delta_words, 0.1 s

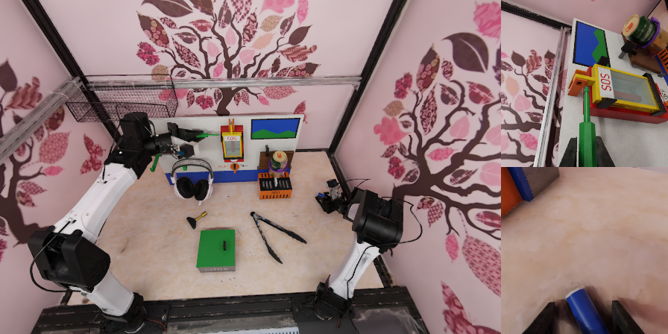R 355 805 525, -39 51 77, 89 0 46, 50. L -165 433 518, 84 17 52, 2 94 -34, 13. Camera 817, 1 75 66, 100 -1 0

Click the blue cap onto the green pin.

R right 1 down 1 away 3 tipnear 1 cw 1 close 1 L close 13
